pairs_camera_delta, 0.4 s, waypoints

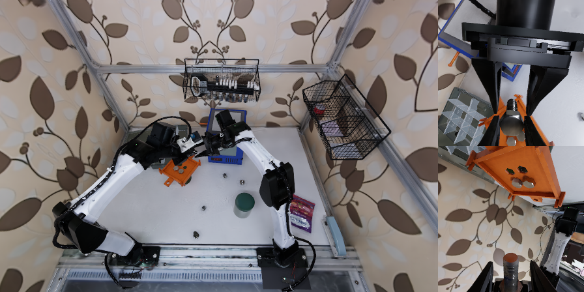R -99 23 810, -87 40 28, 33 90 -27, 40. L -117 19 776, 51 3 86, 43 86 -29, 26. Camera 895, -2 -63 -78

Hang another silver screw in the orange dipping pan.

R: position x=+26 y=+0 z=-10 rotation rx=+3.3 ry=-0.4 rz=-2.8 | L: position x=-5 y=+0 z=-6 rotation rx=-0.3 ry=-0.2 rz=-1.0 grip=-26
